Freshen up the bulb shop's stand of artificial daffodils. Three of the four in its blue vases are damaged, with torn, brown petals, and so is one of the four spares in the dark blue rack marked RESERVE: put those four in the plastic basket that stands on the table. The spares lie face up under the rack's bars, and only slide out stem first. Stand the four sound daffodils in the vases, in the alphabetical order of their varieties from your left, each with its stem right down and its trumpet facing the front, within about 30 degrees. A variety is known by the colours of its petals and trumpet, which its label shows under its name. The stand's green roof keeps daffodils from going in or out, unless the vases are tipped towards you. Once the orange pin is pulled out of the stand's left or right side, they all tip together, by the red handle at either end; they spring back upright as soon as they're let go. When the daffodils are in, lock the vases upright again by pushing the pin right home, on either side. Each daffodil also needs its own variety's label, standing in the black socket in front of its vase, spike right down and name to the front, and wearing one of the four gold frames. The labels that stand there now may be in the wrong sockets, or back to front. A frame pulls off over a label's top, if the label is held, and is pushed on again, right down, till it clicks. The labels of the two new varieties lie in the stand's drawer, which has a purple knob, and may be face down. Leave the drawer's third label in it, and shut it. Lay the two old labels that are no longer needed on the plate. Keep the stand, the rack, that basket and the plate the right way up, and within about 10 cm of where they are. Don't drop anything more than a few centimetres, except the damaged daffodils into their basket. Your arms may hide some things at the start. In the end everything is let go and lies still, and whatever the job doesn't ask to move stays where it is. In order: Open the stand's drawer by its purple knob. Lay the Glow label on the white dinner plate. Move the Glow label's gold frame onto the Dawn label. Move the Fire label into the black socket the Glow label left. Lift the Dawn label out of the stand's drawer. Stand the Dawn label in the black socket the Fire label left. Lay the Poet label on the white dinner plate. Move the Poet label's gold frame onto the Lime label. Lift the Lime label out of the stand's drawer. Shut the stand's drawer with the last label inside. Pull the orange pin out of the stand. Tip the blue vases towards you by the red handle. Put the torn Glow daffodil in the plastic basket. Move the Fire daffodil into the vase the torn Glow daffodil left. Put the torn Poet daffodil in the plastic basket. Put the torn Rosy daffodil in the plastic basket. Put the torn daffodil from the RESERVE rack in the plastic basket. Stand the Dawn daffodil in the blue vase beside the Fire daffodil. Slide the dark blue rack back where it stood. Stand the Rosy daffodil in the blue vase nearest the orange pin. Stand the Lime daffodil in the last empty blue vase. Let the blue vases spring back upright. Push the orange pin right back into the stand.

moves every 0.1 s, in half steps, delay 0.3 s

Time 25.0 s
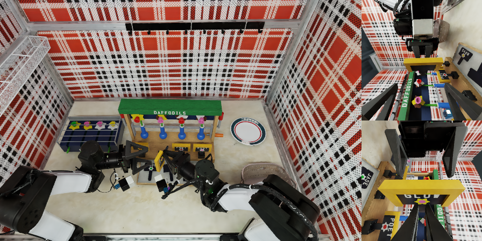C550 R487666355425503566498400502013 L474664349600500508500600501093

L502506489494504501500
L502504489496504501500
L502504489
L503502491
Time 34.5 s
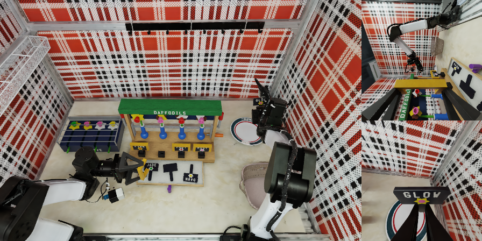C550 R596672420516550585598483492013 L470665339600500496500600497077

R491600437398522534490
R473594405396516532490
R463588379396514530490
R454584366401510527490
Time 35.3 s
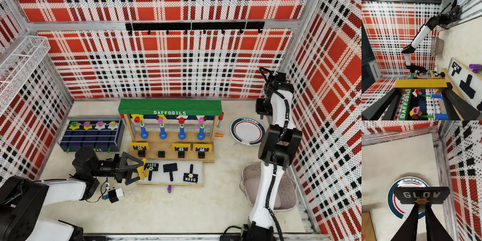C550 R599691418505597524598499481013 L470665339600500496500600497077

R485510458480502503490
R493472483
R494466487
R493474485
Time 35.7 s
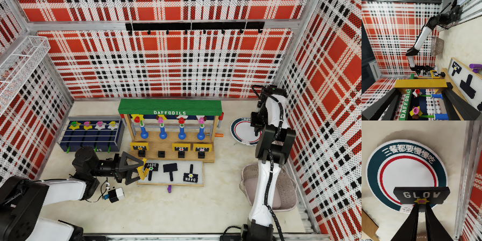C550 R596705408499600503598501480013 L470665339600500496500600497077

R493474485
R493476485
R494478489
R494486491
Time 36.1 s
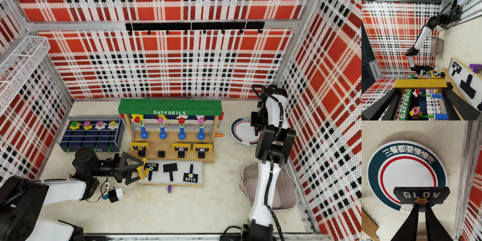C550 R596703408500600504598501480013 L470665339600500496500600497077

R497488494
R500492498
R500494502
hold
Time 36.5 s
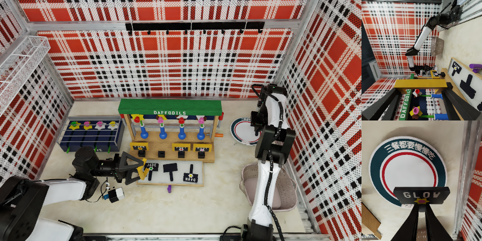C550 R595701407500600502598500480013 L470665339600500496500600497077

hold
R500504502
R500504502
R500504502
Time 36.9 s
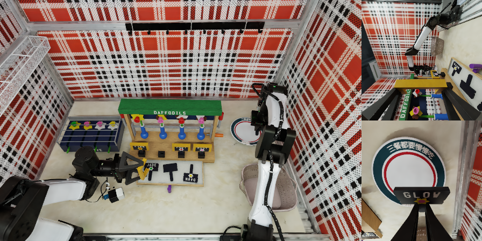C550 R595700407500600503598500480013 L470665339600500496500600497077

R500506500
R500506500
R500506500
R500506500
R500506500
R500506500
R500506498
R500504498
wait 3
R506514499
R508526499502502500490
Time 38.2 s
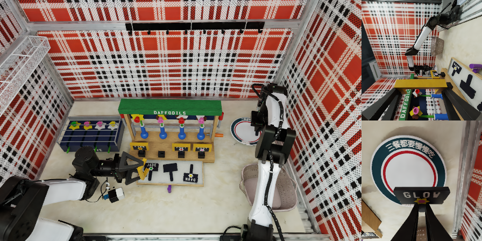C550 R595701406500600502598500480013 L470665339600500496500600497077

R508522499
R511514506
R515502514510502496490
R512504510508502499490
R511500506506502499490
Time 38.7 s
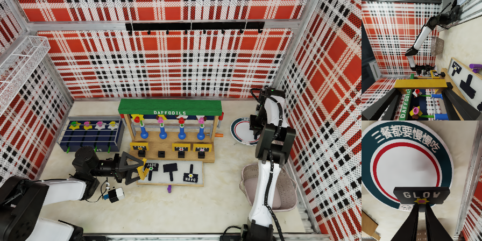C550 R594707405499600499598501480013 L470665339600500496500600497077

R511500504
R509500505
R509504503
R509504503
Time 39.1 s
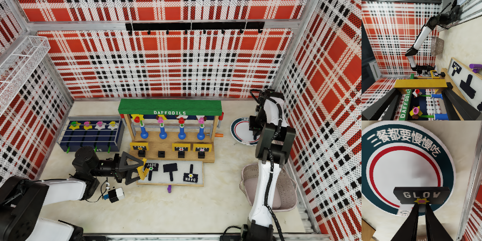C550 R595709406500600501598500480013 L470665339600500496500600497077

R511502502
R511500502
R508500501
R508500501
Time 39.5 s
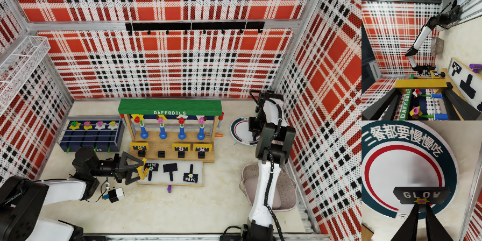C550 R595711406500600501598500480013 L470665339600500496500600497077

R508500499
R508500499
R508500499
R508500499
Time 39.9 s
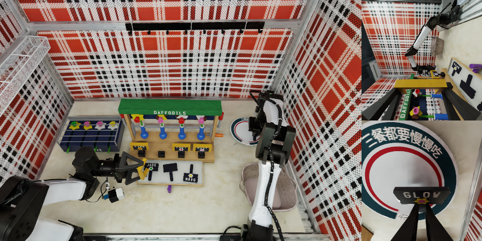C550 R595711406500600502598500480013 L470665339600500496500600497077

R508500497
R508498497
R506500497
hold
hold
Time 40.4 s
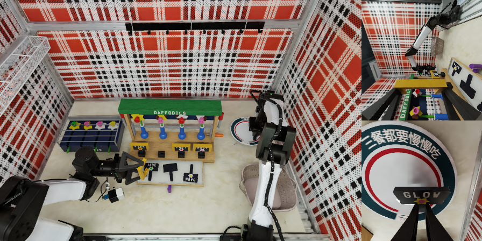C550 R595711407500600503598501479013 L470665339600500496500600497077

hold
hold
R500500500500500498518
R500500500500500498518
